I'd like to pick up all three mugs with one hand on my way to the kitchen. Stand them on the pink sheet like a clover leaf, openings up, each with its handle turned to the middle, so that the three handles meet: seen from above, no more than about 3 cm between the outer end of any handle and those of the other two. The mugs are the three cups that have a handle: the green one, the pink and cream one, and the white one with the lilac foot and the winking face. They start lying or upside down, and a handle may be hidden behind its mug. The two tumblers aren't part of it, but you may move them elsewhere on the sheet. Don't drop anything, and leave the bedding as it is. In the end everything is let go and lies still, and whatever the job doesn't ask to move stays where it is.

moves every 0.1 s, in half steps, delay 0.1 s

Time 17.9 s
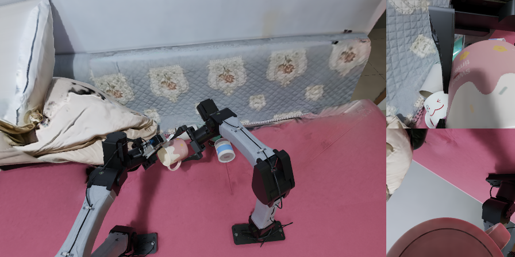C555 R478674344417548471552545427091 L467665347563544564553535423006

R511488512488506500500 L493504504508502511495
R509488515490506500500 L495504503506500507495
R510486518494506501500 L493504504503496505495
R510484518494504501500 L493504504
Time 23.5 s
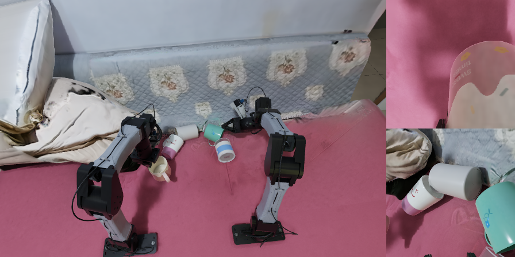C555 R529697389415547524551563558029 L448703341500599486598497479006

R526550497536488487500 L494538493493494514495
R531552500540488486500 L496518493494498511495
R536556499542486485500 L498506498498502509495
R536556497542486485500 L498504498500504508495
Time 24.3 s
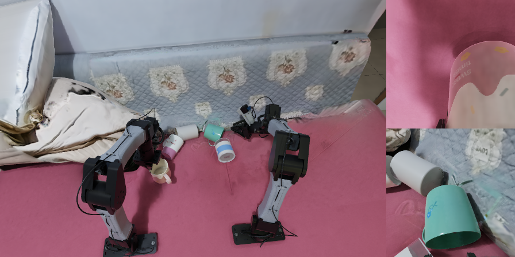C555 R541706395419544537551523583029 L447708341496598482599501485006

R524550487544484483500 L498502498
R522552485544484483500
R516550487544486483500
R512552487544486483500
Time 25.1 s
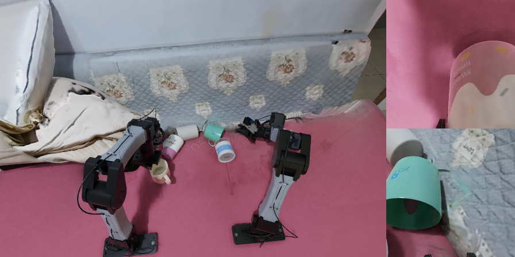C555 R549715399421537550541471587029 L447709341494598482599503484006

R474534485500496500500
R471536486498494498500
R466538484496494499500
R466536484496496499500
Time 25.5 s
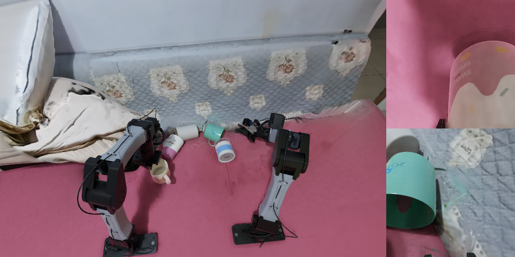C555 R549716401422536551540466585029 L447709341494598482599503484006

R473528485
R478528480492498500500
R482530479490498500500
R482530479490498500500
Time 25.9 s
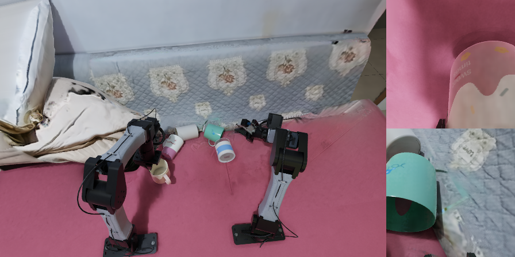C555 R548717402421535551538463585029 L447709341494598482599503484006

R482530479490498500500
R484524483492498500500
R490516490
R497506496
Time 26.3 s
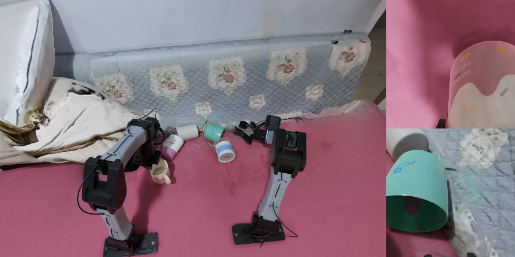C555 R546720399420536549538467586029 L447709341494598482599503484006

hold
hold
hold
hold
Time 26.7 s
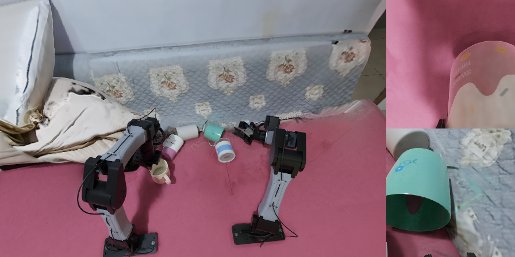C555 R545721399421537548538467587029 L447709341494598482599503484006

L505514497504506501495
L509526494507512503495
L507518493506512501495
L503508493506512501495
L502504500511510502495
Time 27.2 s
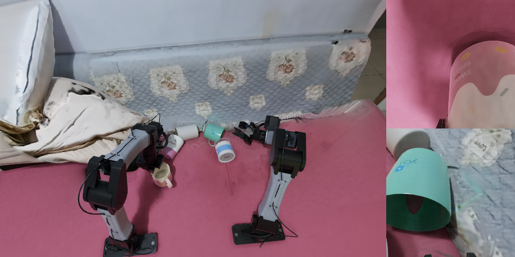C555 R545721399421537548538467587029 L448714339493598482598503479006

L502504502511508502495
L501500504510506500495
L499502504508504498495
L499508504506504499495
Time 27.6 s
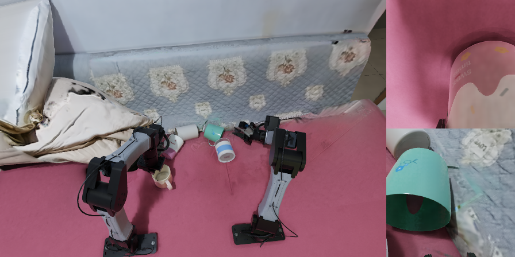C555 R545721399421537548538467587029 L449716339492598484597505477006

L499514504
L499520504
L499520504
L499520504
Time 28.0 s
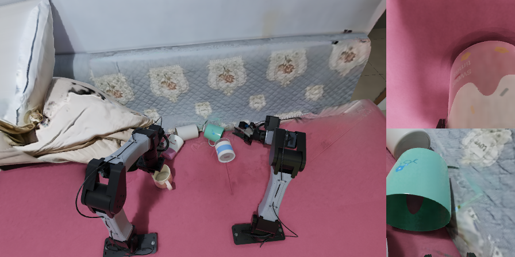C555 R545721399421537548538467587029 L449716338492599486597504476006

L499520504
L499520504
L499520504
L499520504
L499520504
L499520504
L499520504
L498514502500502502526
L500506500500500500526
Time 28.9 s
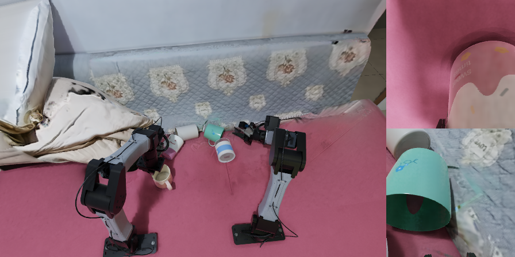C555 R545721399421537548538467587029 L449716338492599486597504476006

L497502496498500502519
hold
hold
hold
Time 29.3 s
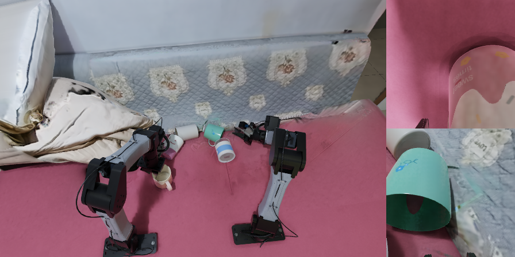C555 R545721399421537548538467587029 L449717339492599487597505476032

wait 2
R478514515495500503500 L498484500
R457530531487500505500 L498468502
R454534536483500506500 L501464506
R462524542489502504500 L504448518508500498500
R473506548498506502500 L504434520509500496500
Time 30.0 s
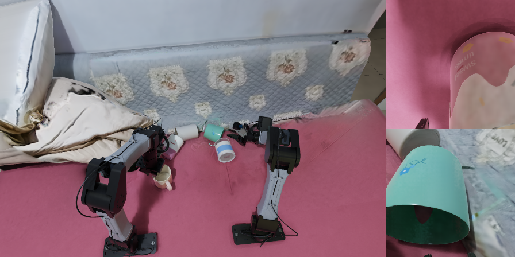C555 R538727400418538543535474590029 L448715337491598483597505475032

R471502551502506500500 L506416517511502496540
R466508546498506500500 L507400515513502495540
R475506540498506500500 L507412515515502495539
R490498533498508500500 L504434491519508492522
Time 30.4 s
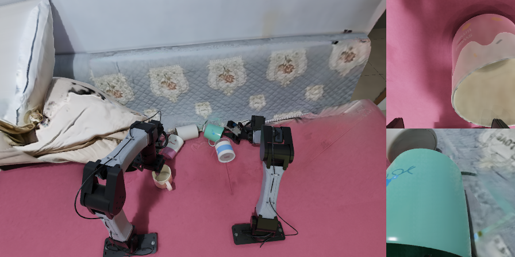C555 R532730404418538543535474590029 L448705336490598481597505475076

R504492528500508500500 L497456464518514490510
R507488527504506499500 L493466444515516491500
R507488525504506499500 L496478458511514492500
R507486525504504499500 L496488468509512492500
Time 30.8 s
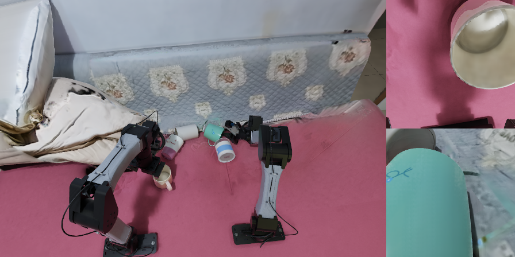C555 R530731405418539543536476590029 L447699331492599488596505471091

R507488525 L494496471509510492500
R506490519 L492494471510508490500
R504496509 L491490477510506490500
R503502504 L494492483508506490500
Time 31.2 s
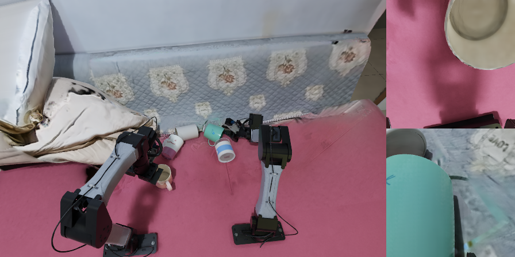C555 R531729407419538545537474589029 L446698325493599492594504466091

R503500504 L495494485508504490500
L495494485506502491500
L495494487508502490500
L496494489508502490500
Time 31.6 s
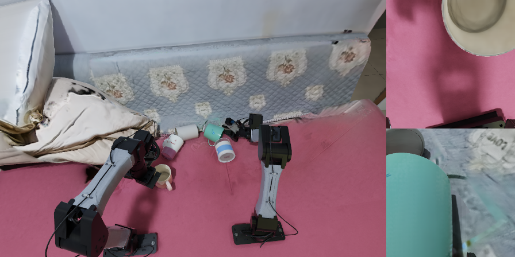C555 R531729408419538545537475589029 L445698323494600494593503463091

L498494492506500491500
L501494496504500491500
R502500500500500500471 L502496500505500493500
R502500500500500500471 L502496500503498493500
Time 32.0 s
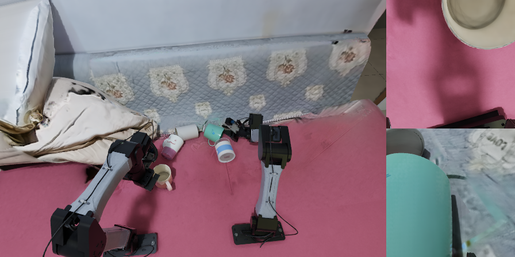C555 R531729408419538545537475589029 L444698321495600496593503462091

R502500500500500500492 L502494500505498493500
R502500500500500500495 L502494502505498493500
R502500498500500500495 L502494502503498493500
R502500498500500500495
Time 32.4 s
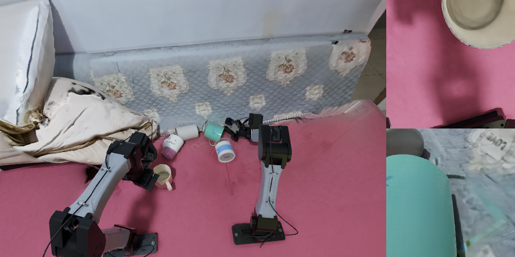C555 R531729408419539545537475589005 L444697321497600497593502463091

hold
hold
hold
hold
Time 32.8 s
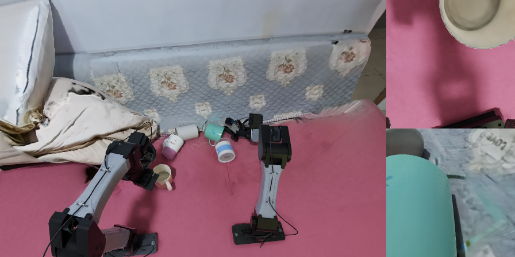C555 R531729408419539545537475589005 L444697321499600497593500463091

hold
R497482505
R494464511
R492438522500502500495
R492412530504504497495
